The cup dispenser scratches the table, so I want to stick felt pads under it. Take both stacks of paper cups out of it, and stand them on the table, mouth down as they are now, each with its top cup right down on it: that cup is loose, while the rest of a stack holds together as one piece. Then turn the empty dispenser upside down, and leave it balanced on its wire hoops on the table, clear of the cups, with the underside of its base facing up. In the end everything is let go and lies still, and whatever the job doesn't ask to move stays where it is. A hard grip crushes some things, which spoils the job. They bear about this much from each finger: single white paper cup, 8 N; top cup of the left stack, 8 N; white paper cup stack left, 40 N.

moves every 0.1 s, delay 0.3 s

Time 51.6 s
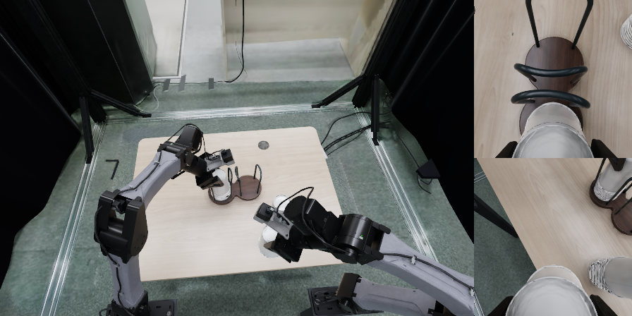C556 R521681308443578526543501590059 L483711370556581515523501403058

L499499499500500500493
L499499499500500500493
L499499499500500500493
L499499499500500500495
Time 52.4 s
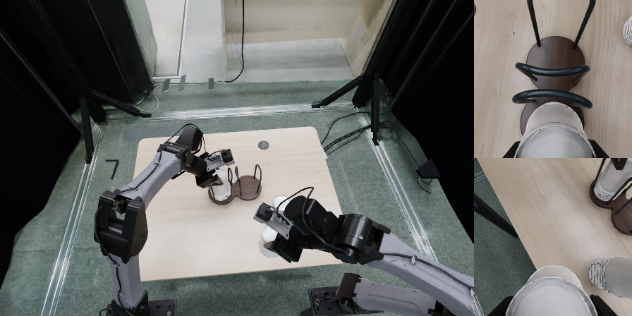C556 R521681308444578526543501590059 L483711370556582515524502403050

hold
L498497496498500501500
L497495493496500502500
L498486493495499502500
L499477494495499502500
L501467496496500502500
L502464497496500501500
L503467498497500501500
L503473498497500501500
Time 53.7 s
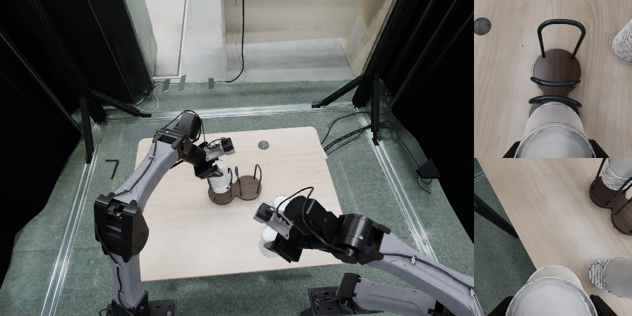C556 R521681308444578526543501590059 L483696371555582515524502403050

L499482499497497501500
L498479500497495501500
L497477500497493502500
L497475499497490502500
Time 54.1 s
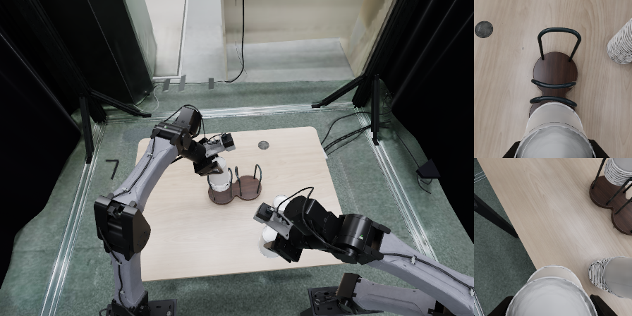C556 R521681308444578526543501590059 L484691370555582515525501403050

L497474499498490502500
L498475499498491501500
L500478501500494500500
L502482503502498499500
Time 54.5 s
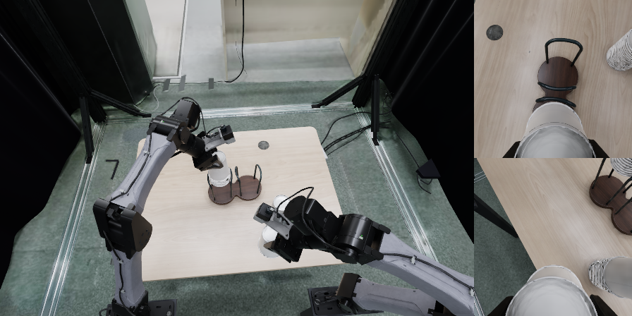C556 R521681308444578526543501590059 L484684371554582518531500405050

L503491502
L503496502
L503498501
L502497501
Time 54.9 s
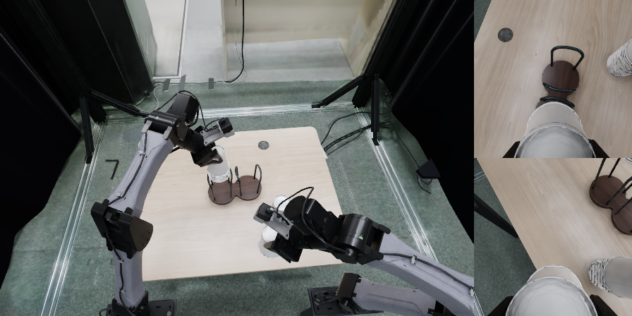C556 R521681308444578526543501590059 L484677371553582522536502407050

L502495501
L502495501
L502496501
L501499500
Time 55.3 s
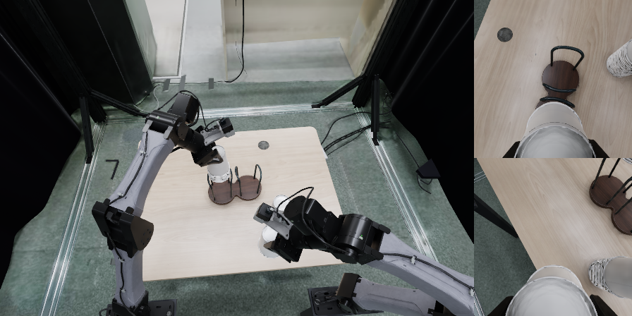C556 R521681308444578526543501590059 L484678371553582521536501407050

hold
hold
hold
hold
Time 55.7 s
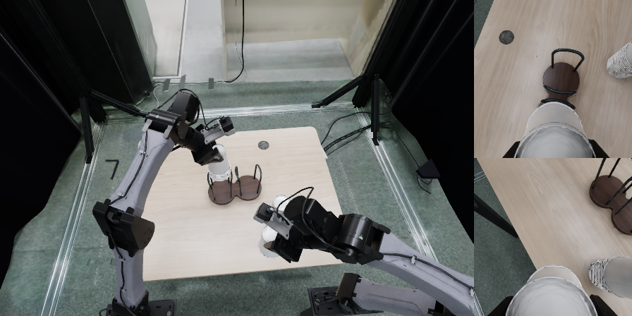C556 R521681308444578526543501590059 L484677371553582522535502406050

hold
L499493506501489499500
L497488511501479500500
L499479501503474499500
L502469490505473498500
L505463469508480496500
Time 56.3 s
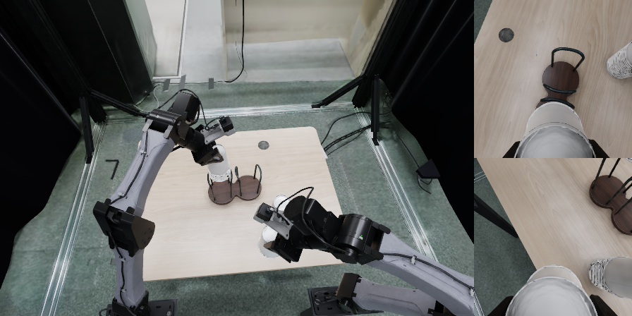C556 R521681308444578526543501590059 L484677372552583522539500408050

L508457457512486494500
L507473454513490493500
L508490460513491492500
L507512467511491493500
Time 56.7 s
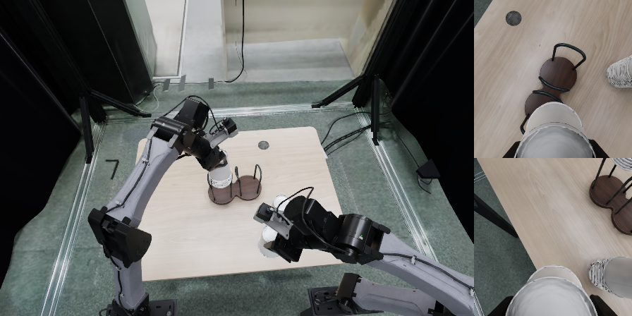C556 R521681308444578526543501590059 L486676364544585528556498417050

L508524472510490493500
L508528472510490493500
L508526472511490492500
L509523472512491490500
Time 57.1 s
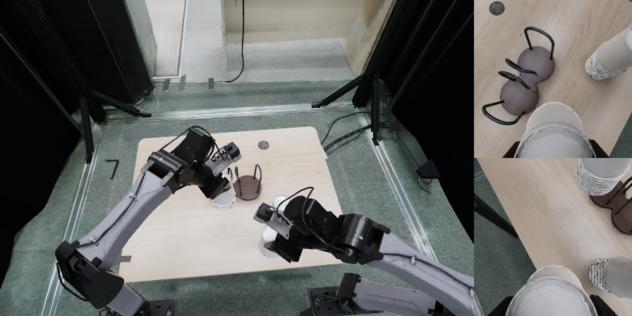C556 R521681308444578526543501590059 L489680345543584532560499420050

L510522473512491490500
L510522480511493490500
L510521487510495490500
L508517499509497491500
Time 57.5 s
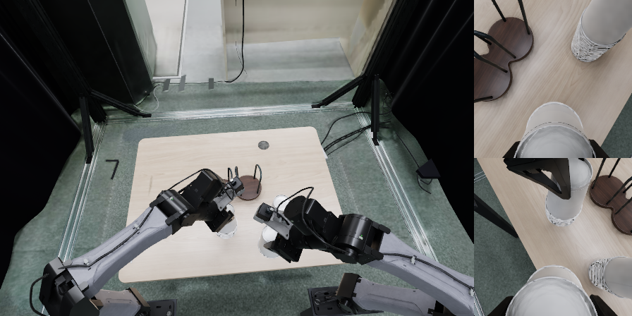C556 R521681308444578526543501590059 L491697328541585532562500422050

L508514505509499491500
L507506509509499492500
L506505509508499493500
L504502507507498495500
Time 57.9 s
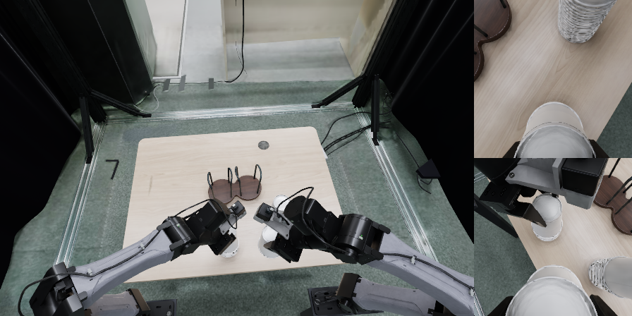C556 R521681308444578526543501590059 L491710319541585533563500422050

L502502506506498496500
L501500506505498497500
L499500505504498498500
L499500505504498498500
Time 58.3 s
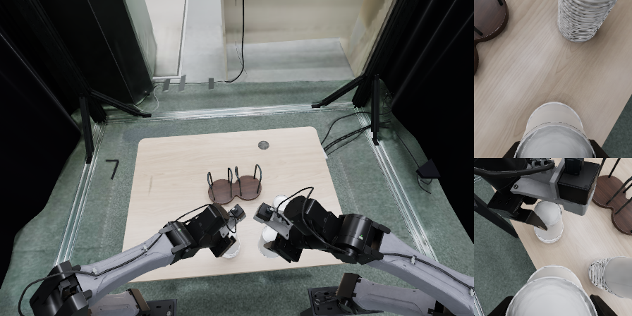C556 R521681308444578526543501590059 L492714319543584534563500422050

L499500505504498498500
L499500505504498498524
L499500505504498498524
L499499504504498498515
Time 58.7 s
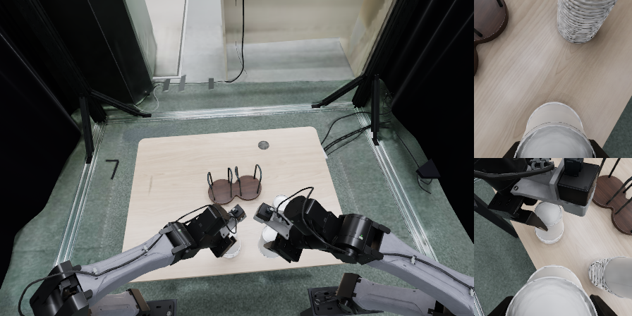C556 R521681308444578526543501590059 L492714320543583534563500422050

L501496504503499498500
L502494503503500497500
L502494502
L498497499500500500500
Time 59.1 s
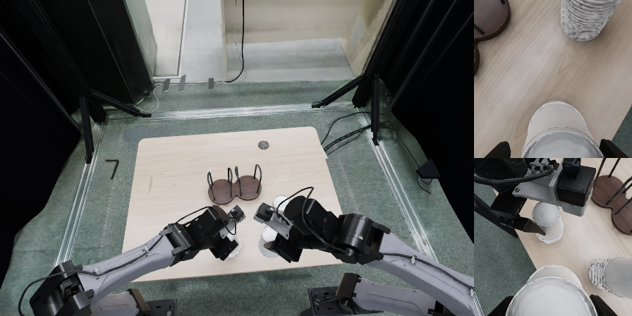C556 R521681308444578526543501590059 L491716320542583536564501423074

L496501497
L492499494497500504500
L488496491496500505500
L485483486496503505500
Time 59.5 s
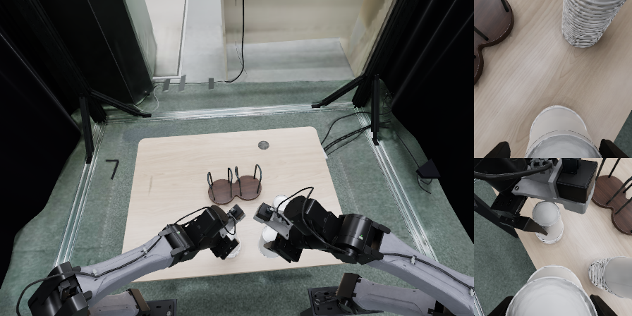C556 R521681308444578526543501590059 L492714321544581538564502423074

L485469482496506505500
R499499502501501501500 L490460492497511504518
R498497504501502502500 L493460501497516503518
R495496505502503502500 L494479521496522506510
